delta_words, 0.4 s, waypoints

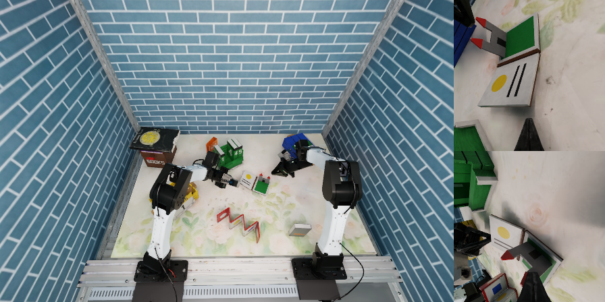R 246 828 555, -70 71 10, 70 71 -9, 0. L 47 865 527, 80 59 8, -34 56 -76, 0. Camera 895, 1 76 65, 100 -1 0

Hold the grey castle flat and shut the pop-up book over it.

R left 20 down 25 near 20 tipnear 1 cw 1 tipright 1 L right 32 down 12 away 4 tipaway 0
